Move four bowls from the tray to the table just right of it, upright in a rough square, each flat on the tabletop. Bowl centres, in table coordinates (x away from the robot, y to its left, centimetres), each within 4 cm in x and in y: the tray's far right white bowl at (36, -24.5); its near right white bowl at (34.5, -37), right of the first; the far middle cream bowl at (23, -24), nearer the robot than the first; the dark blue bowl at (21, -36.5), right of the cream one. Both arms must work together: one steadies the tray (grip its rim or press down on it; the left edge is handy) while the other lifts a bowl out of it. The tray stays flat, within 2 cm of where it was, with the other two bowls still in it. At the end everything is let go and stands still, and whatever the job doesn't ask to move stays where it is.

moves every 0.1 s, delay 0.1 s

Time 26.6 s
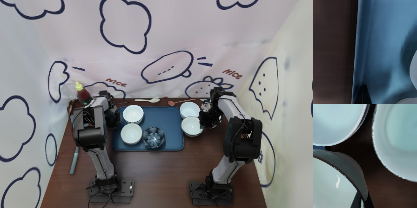C555 R567713361477597496597523490005 L451730370518598500598483511000

R495500505507495505496 L498509500500499504500
R495495506506496505496 L498509500500499504500
R494491506505497505496 L498509500500499504500
R494490504504498505496 L498509500500499504500
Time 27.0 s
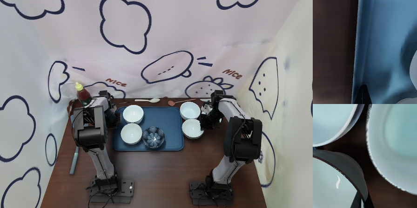C555 R568717361477597498597523495005 L451730370518598500598483511000

R494490502503498505496 L498509500500499504500
R494490502503498505496 L498509500500499504500
R494491502503499505496 L498509500500499504500
R495491501502499504496 L498509500500499504500
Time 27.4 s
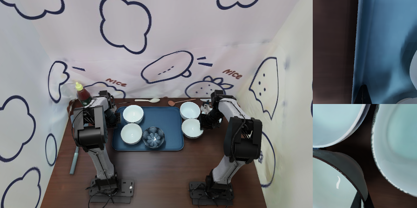C555 R567717362475597499597525496005 L451730370518598500598483511000

R497492501 L498509500500499504500
R500493501 L498509500500499504500
R501494501 L498509500500499504500
R502495502 L498509500500499504500
